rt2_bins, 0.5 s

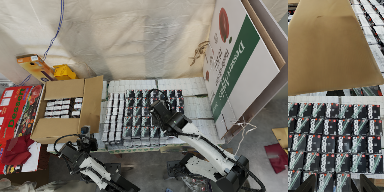R 240 -102 192, 57 0 -82, 0 -100 0, 67. L 190 283 56, 84 -12 -53, -11 -99 5, 0. Camera -81 3 967, 49 -2 -87, -4 -100 0

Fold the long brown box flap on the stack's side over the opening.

0 128 128 128 128 128 128 71 137 179 187 145 141 158 255
